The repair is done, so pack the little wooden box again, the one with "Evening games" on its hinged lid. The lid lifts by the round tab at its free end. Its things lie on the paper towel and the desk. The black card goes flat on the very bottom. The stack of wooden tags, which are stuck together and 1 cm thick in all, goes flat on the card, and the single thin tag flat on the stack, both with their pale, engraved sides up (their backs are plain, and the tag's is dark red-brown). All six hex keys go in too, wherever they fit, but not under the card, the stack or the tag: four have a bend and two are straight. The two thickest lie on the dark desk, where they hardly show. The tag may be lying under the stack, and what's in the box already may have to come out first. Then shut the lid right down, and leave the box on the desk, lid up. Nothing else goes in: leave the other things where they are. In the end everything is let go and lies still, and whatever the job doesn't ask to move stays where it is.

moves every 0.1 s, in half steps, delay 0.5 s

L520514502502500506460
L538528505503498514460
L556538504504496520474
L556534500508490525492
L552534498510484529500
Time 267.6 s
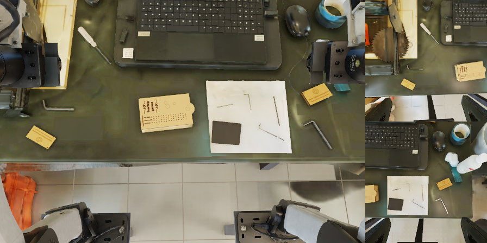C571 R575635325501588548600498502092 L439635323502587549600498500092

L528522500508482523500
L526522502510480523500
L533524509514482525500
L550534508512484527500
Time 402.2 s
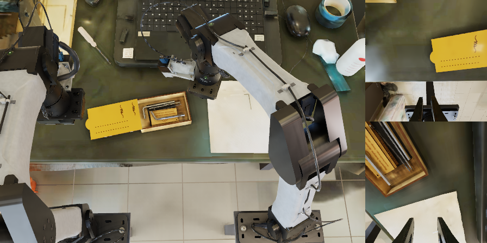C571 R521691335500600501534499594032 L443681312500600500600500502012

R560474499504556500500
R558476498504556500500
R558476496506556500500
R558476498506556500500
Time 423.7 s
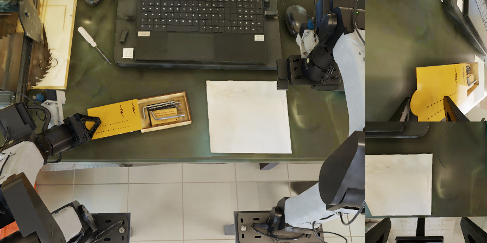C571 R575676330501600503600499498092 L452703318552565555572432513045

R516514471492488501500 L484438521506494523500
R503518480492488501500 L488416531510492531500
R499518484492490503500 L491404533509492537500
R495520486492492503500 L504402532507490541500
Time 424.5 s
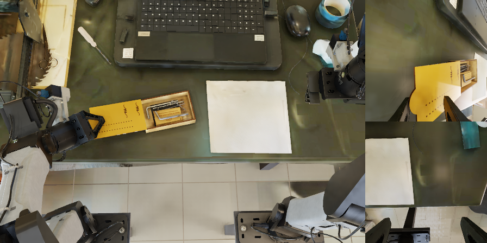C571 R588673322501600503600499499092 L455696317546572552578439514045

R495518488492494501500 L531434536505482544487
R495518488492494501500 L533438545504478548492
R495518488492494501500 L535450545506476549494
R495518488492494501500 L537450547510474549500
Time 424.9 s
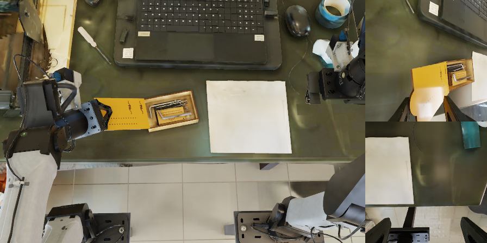C571 R588673321501600503600499500092 L460685318534579551588454511042

R495518488492494501500 L515454541515474535500
R495516490494494502500 L519458544520474534500
R496512494496496502500 L531460538519478536500
R498508496 L551468542519482542500
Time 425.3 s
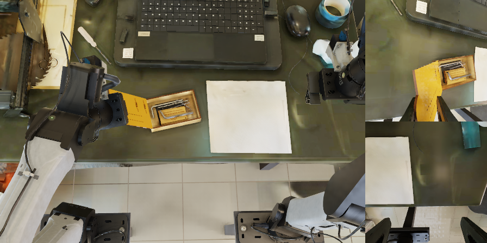C571 R588673321501600503600499500092 L471679320519587546596474509027

R498506498 L549476542519482544500
R500506498 L549484542521482546507
R500504500 L551490542523484544507
R500504500 L555500542525488542511
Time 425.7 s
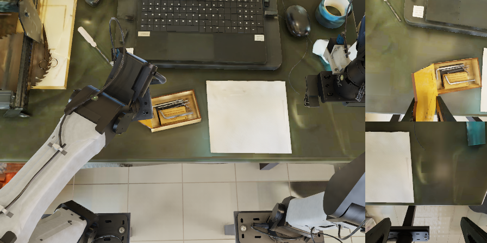C571 R587674320500600500600500501092 L480677322500589545599495511025

R500504500 L557508540525490540508
R500504500 L535496535526490526500
L533504535526492524505
R500504500 L536510533524494528505
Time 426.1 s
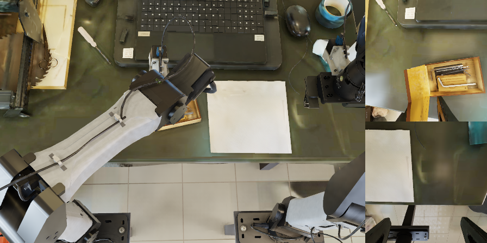C571 R587675320500600500600500502092 L491679324478587543597520509030

R500504498 L542528531522496530500
R500504498 L538538527520498530500
L530526526520498522500
L528514530523498518500
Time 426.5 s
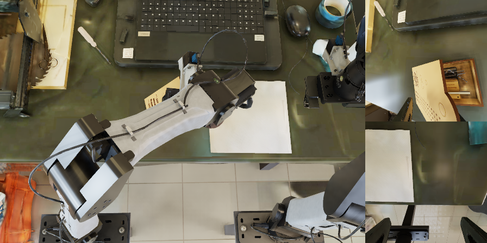C571 R587675320500600500600500502092 L500686326460580544591541509040

L530504530521498510500
L536500531522500506500
L536482529522500500500
L538466527524500496500
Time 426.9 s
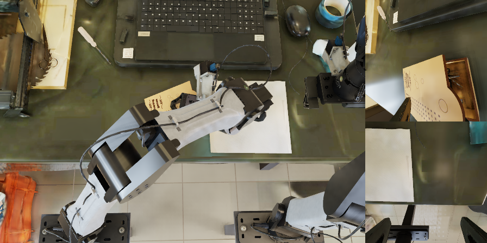C571 R587675319500600499600500502092 L505694326447572545582556508043

L532434526529498488500
L526416528531498484500
L520410528531498484500
L516414527531500484500
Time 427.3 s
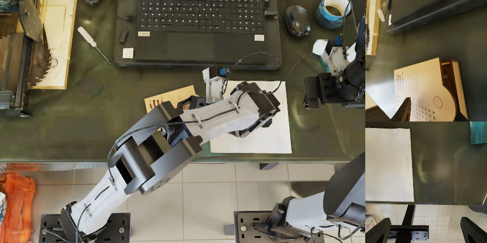C571 R587675319500600499600500502092 L509699327442567546578562509043

L516408525534500480540
L514408523534500480540
L512412523531500482528
L510420523529498484510
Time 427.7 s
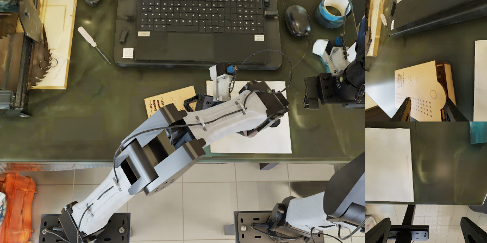C571 R587675319500600499600500502092 L512695328443566548579560512043

L508426521527498486505
L508428521527498486500
L508432521525500486500
L508430521527500486500
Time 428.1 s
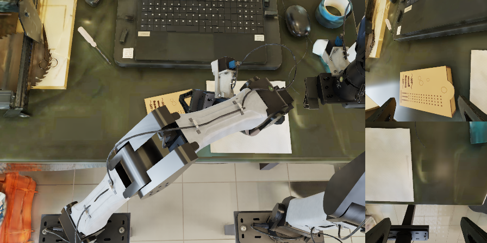C571 R587675319500600499600500502092 L514689329446566552582555515085

L506430521527500486500
L506430521527500486500
L507436519525498488500
L505444518523498490500
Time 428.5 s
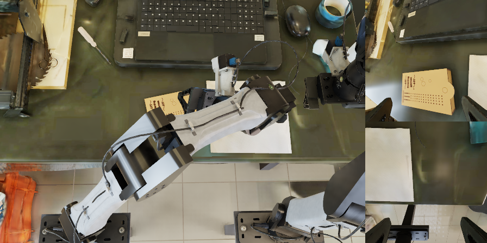C571 R587675319500600499600500502092 L514685329447566554583553517092

L507448519523498490500
L507450519521500490500
L507450519521500490500
L507450517521500492500
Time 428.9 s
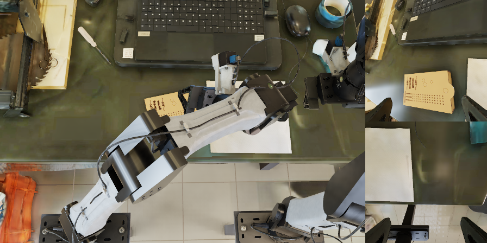C571 R587675319500600499600500502092 L514682329449565556584550519092

L505450516521500492500
L507450519521500492500
L505450518521500492500
L505450518521498492500
L505450518521498490500
L507450519521500490500
L507450519521500492500
L505450518521500492500
L507450519521500492500
L505450518521500492500
L505450518521500492500
L507450519521500492500
L505450516521500492500
L507450517521500490500
L507450519521500490500
L505450518519498491500
L503450516519498491500
L507450519521500490500
L505452518521500492500
L505452516519498491500
L505452516519498491500
L505452518521498492500
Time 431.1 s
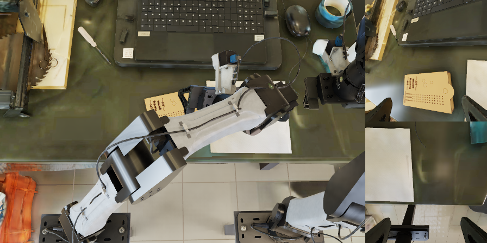C571 R587675319500600499600500502092 L514682330449565557585550519092

L505452518521500492500
L505452518519500491500
L505452516519500491500
L505452516519500491500
L505452516519500491500
L505452516519500491500
L505452516519500491500
L505458516519500491500
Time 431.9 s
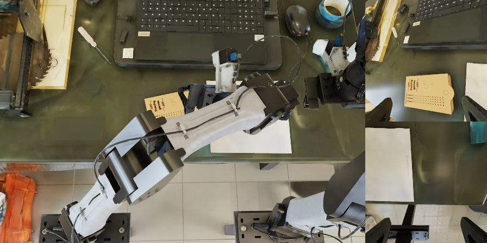C571 R587675319500600499600500502092 L514679330450564558585548520092

done
